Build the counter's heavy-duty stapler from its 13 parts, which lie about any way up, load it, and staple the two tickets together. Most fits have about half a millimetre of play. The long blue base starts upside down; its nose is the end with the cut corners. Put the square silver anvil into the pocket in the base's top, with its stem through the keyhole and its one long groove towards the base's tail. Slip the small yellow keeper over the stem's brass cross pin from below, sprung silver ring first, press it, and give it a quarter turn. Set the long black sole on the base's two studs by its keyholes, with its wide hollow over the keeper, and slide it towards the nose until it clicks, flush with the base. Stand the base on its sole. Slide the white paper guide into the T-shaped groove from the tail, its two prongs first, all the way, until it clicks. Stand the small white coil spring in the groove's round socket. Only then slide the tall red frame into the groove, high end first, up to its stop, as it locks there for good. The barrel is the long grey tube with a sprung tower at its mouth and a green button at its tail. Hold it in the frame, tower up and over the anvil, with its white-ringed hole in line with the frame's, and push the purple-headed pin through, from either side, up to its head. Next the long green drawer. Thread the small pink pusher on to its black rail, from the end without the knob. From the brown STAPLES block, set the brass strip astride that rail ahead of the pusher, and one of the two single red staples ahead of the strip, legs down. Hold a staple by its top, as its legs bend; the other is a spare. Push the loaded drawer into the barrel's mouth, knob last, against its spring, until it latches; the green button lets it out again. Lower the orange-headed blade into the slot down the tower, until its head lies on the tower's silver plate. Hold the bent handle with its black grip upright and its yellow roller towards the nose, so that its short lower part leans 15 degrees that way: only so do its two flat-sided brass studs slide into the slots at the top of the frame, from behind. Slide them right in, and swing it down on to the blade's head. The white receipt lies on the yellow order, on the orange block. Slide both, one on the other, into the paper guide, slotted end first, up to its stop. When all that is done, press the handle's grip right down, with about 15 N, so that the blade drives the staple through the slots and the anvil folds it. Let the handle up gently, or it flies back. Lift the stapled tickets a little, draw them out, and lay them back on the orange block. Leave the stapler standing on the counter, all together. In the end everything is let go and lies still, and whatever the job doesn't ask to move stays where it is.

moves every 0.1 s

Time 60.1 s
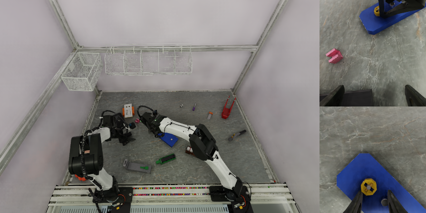C551 R493715377502588547599494508039 L453712367557572539540517410089

R493462502503499506500 L485485514487474502500
R493465502503499506500 L485484514488474502500
R493467502503499506500 L485484513488474502500
R492466502504499507500 L485485513488474502500
R491466503504499507500 L485484514489474502500
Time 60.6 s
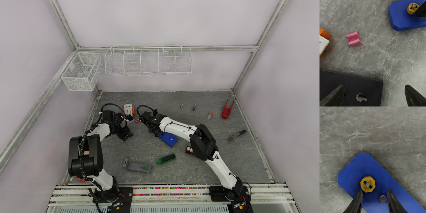C551 R494713376502588547599493508039 L447709372543580542565504424089

R491468503504499507500 L485485513489475502500
R492475502503499506500 L485486512488475502500
R495488500501499503500 L484489511488474502500
R497501498 L485492511487474502500
R498508497 L485497509486474502500
